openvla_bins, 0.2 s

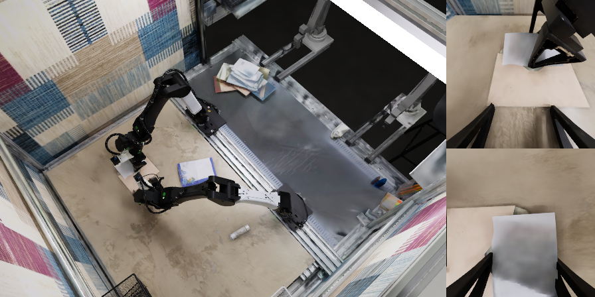R -440 73 1611, -38 66 65, -64 -70 33, 85. L -371 176 1566, -55 -28 78, 74 -60 31, 85. Camera 1491, 0 -45 -89

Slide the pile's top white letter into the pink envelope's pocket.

128 128 129 126 129 128 198 128 128 128 128 128 128 234
